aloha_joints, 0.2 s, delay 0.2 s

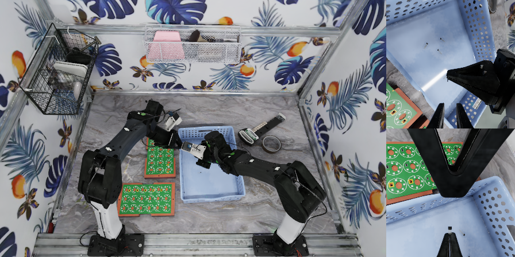R joints 40 102 60 0 -9 -35, 346 19 96, 44 59 -68, 90 -31 32, 2. L joints -17 108 87 -54 42 -1, 350 78 146, -3 -69 -73, -35 -67 65, 15. Camera -110 43 981, 55 -2 -84, 0 -100 2
[-0.305, 1.886, 1.517, -0.943, 0.727, -0.026, 0.16, 0.691, 1.783, 1.045, -0.006, -0.166, -0.611, 0.02]

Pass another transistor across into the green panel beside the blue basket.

[-0.306, 1.870, 1.525, -0.919, 0.772, -0.024, 0.17, 0.688, 1.729, 1.066, 0.010, -0.223, -0.617, 0.00]
